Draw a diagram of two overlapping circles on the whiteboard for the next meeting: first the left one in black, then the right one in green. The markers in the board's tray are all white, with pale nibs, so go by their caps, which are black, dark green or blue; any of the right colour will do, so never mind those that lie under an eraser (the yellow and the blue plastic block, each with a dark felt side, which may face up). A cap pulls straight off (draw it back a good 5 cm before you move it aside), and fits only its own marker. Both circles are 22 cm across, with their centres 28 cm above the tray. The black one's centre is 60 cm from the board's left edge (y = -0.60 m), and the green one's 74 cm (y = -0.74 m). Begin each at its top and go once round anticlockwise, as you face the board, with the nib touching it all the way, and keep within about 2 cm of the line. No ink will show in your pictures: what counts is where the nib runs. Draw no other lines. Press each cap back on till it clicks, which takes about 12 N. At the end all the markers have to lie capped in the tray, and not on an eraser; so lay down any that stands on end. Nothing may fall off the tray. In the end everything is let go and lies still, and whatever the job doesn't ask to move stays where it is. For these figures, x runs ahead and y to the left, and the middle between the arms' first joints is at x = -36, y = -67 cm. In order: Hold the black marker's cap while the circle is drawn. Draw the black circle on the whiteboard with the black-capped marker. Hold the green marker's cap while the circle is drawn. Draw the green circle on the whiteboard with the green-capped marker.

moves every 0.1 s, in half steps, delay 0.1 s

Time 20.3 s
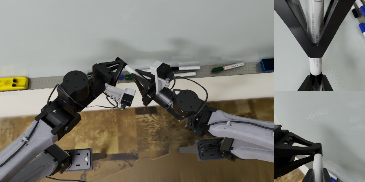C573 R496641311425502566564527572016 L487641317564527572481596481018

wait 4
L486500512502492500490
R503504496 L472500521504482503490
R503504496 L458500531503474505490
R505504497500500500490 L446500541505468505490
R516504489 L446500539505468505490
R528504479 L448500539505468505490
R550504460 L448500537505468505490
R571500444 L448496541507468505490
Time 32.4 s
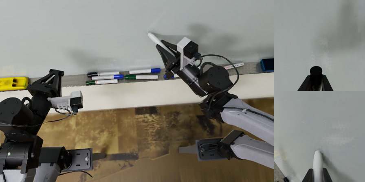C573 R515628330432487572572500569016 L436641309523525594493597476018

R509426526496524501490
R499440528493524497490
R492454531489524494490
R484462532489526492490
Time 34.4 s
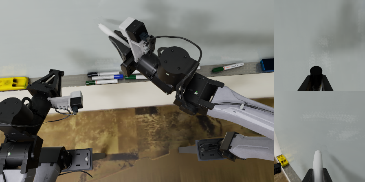C573 R483605321427502568568500573016 L436641309523525594493597476018

R516514479500506500490
R516508479500506502490
R517504477501506504490
R520504481501508504490
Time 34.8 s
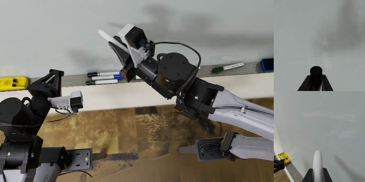C573 R483607318426503568568499574016 L436641309523525594493597476018

R520502490501508504490
R520498493501508504490
R519496495501508504490
R519496495501508504490
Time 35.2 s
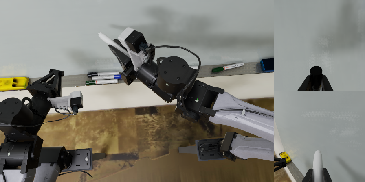C573 R483608317426503568568499574016 L436641309523525594493597476018

R519496495501508504490
R515496497501506504490
R509496498
R504498501
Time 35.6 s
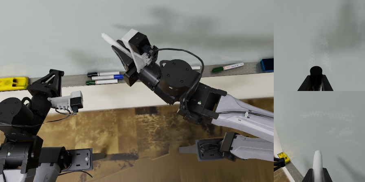C573 R485607316428502570570499572016 L436641309523525594493597476018

hold
hold
hold
hold
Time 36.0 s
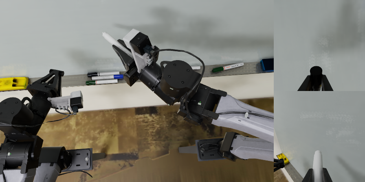C573 R486607316429501570570500571016 L436641309523525594493597476018

hold
R505514495498498502490 L511500506500504500490
R512528490495498505490 L521500510500508500490
R526548480492496509490 L539500519500516498490
R533558476490496512490 L551498530500522498490
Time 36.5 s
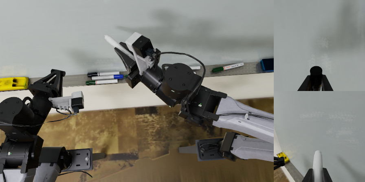C573 R487611315429502570570501571016 L438641309525525593492597476018

R536558472489496516490 L559494535500524498490
R534554472488494518490 L562488536505526497490
R534552472488494520490 L569480535507530497490
R534552470486492520490 L573478534509532496490
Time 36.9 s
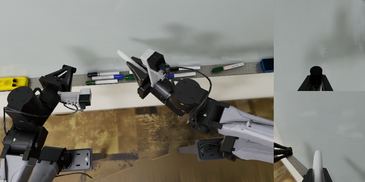C573 R495624311429504570570508571016 L446644314535529589489596473018

R522532478490494519490 L560476525509526496490
R520534477490492519490 L562476526509528496490
R521542475490492519490 L566478527509530496490
R528560471487490518490 L577476533509536496490
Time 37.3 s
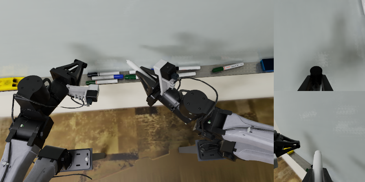C573 R501633308429503570570516570016 L454644319545530584487595473018

R515540476489490514490 L561482522509528498490
R486512497494492513490 L563482520509530498490
R465494516497492514490 L567480521509532498490
R455498524498492510490 L571486525507532497490
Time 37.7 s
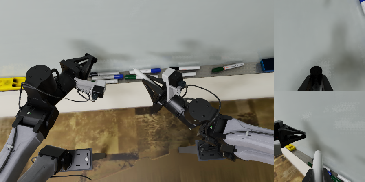C573 R504641306428504569568523569016 L463643323556529578485596475018

R456496520499490506490 L558490519505528497490
R464476520502492509490 L550490507507524497490
R468464518504494511490 L547488501506520499490
R470472517502494509490 L545490498504518499490
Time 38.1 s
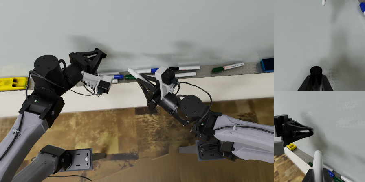C573 R500644308427504568567525570016 L470643326563528572484596477018

R475480516501494506490 L541494499504516499490
R477484514501494504490 L533498500502514500490
R477484512501496504490 L527502499502512500490
R478484510 L525500495502510500490
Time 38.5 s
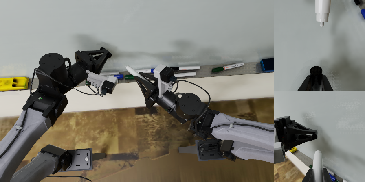C573 R499643309427503568566526570016 L474642326567527569483596479018

R480484510 L526502491502510500490
R482484509 L527502489500508500490
R482486509 L518502493
R482486509 L511502498
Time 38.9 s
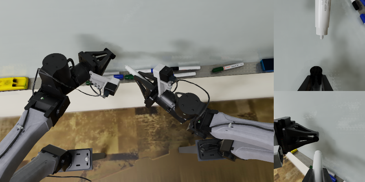C573 R498643310427502568566526571016 L477641325569527567482596480018

R487488506 L506502501
R493494503 L504502501
L504502501
L504502501
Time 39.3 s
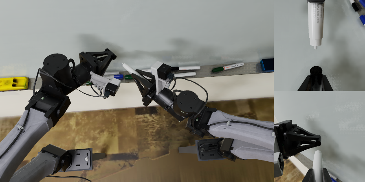C573 R496641310426501567565526571016 L477641325570527567482596480018

L504502501
L504502503
L502502502
L502502502
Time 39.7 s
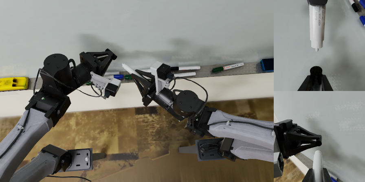C573 R496641310425501566564526572016 L478641324570527566482596480018

hold
hold
hold
hold
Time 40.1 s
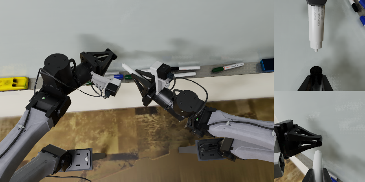C573 R496641310425501566564526572016 L478642325570527566482596480018

hold
L511502486
L522504471500502500490
L531506463
L528504458
R496500497 L523508462
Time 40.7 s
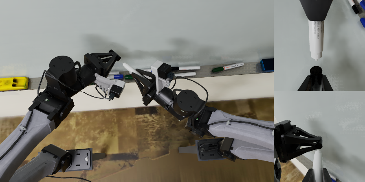C573 R496641311426501567565527571016 L482641323569527567481596482018

R495502495 L519510463496504497490
R497504495 L528512456497510495490
R497504495 L533512451495512495490
R496504497 L521512461494510497490
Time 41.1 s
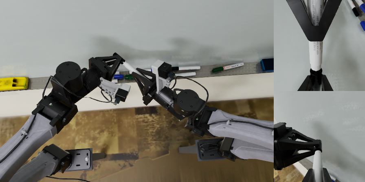C573 R497641312426501568565527571016 L485641320568526569481596482018

R498504498 L521512461494512497490
R496502497 L524512458495514495490
R496502497 L527512454495514495490
R496502497 L520512459494510497490
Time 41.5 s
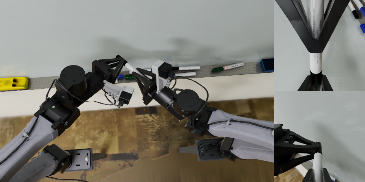C573 R497641312427501568566527571016 L487641318567526569481597483018

R496502499 L526512456494514497490
L528512456494516497490
L528512456493518495490
L528512456493520495490
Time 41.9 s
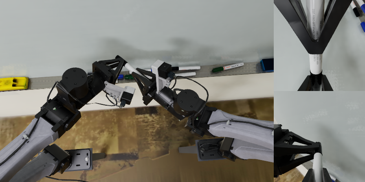C573 R497641311426501568565527571016 L487641318565526572480596482018

L528512456493520495490
L528512456493522495490
L528512456493522495490
L528512456493522495490
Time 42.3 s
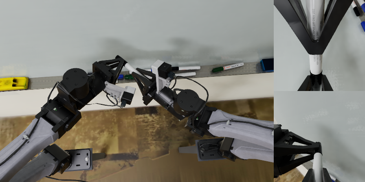C573 R497641311426501568565527571016 L487641318564526572480596482018

L528512456493522495490
L528512456493522495490
R498502502 L537510444491530494490
R497502504 L547510433491536492490
R495500505 L555508423489544492490
R495500505 L565508412488550490490
R493500505 L573506404488558490490
R491498506 L581504393486564489490
R491498504 L581504393486564487490
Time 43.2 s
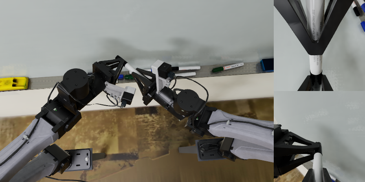C573 R496641311426501567565527571016 L487641318564526572480596482018

R491498504 L579504395486564487490
R493498505 L576504396488562488490
R493498505 L576504396488562488490
R493498503 L564504410488554490490
R494498501 L551504424489544492490
R494500501 L538504438491534492490
R494500499 L527504452493526495490
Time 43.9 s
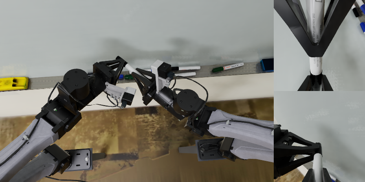C573 R496641311426501567565527571016 L487641318564527572480596482018

R496500499 L519504463495518495490
R498502498 L511506472495514495490
L504506476496508497490
L504506476496508497490
L501506482496506497490
R500504500 L496506487496502497490
R502504498 L492506490496500497490
R502504498 L489506496498496500490
R502504498 L484506499498494500490
R502504498 L481506503498492500490
R502504498 L483506503498492500490
R502504498 L484506501498494500490
R502504498 L486506499498494500490
R502506498 L486506499498494500490
R502504498 L486506499498494500490
R502504498 L486506499498494500490
R502504498 L486506499498494500490
R502504498 L486506499498494500490
R502504498 L488506500498494500490
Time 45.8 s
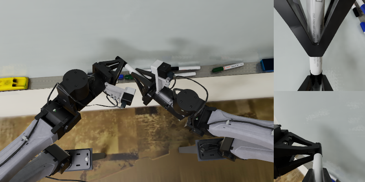C573 R496641311426501567564527572016 L486641317564526572481596482018

R504504501 L489506502
R506504503 L491506504
R506502503 L491504504
R506502503 L493502505
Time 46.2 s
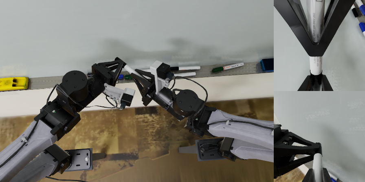C573 R496641311425501566564526572016 L486641317564527572481596481018

R506502503 L493502505
R504500503 L493502505
R504500503500500500523 L500502500500500500490
R504500503500500500523 L505502495500504500490
R502500500500500500519 L507502495
L519502487500512500490
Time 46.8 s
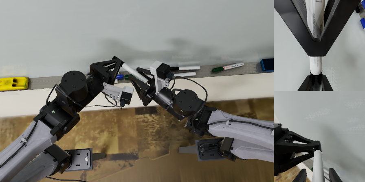C573 R496641311425502566564526572037 L484641318560526576482596480018

R512500492 L523504484498514500490
R522498482 L523504484498516500490
R546498460 L527518476498518500490
R563496445 L528530469498518500490
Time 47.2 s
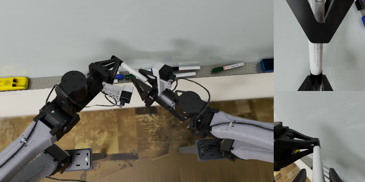C573 R498641309425501566564526572037 L483641318558527577482596480018

R568500439 L519560455491510492490
R565506447 L512570445485504483490
R547516468497506493500 L498552445471490468490
R532526482496506489500 L486526455461478456490
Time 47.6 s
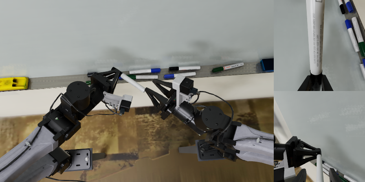C573 R509638299424496564561528574037 L482654312557533575483594471018

R515528495494506489500 L476506463453466447490
R506526501496506489500 L470520462443462445490
R502520502495504493500 L467544459437460448490
R502514502497504495500 L463558459432460449490
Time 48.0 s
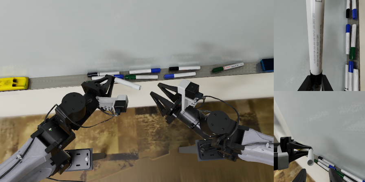C573 R512639297424499565563527573037 L476653308551532580515588455018

R500510502 L461562460435458447490
R500508502 L460560462435456447490
R500506502 L461558466437454446490
R499504504 L463556469439452446490
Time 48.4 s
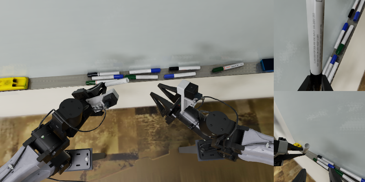C573 R512640297425500566564527572037 L468658304540542581550564442018

R500504502 L462552473443450445490
L460550476445448445490
L457548482447444443490
L459548482449444444490
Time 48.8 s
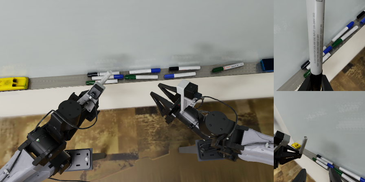C573 R512641297426501567565527572037 L460664302530552580580532449018

L462546487451444444490
L463542489454444443490
L467540494456444443490
L474540495458446441490
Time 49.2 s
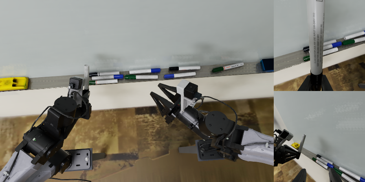C573 R512641297426501567565527572037 L450669302516560578598501479018

L480538498460446440490
L481536503462446440490
L482532509467444439490
L485526516469444439490
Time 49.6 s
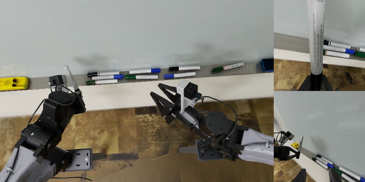C573 R512641297425501567565527572037 L441675303505569572595475517018

L488520522473444438490
L488512530479442439490
L491508539483440440490
L491502547487438441490
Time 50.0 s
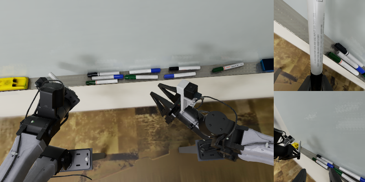C573 R512641297425501567565527572037 L432682305497580560573461556018

L490502555490436443490
L487504557492436444490
L485508556492434446490
L483512558494434446490
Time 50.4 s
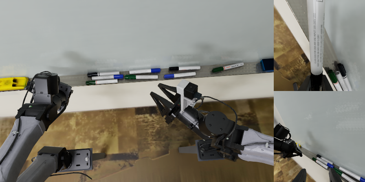C573 R512641297425501567565527572037 L425686310493585551534454582018

L494528566496448455490
L503546570499464463490
L516554566501484474490
L520548565506496481490
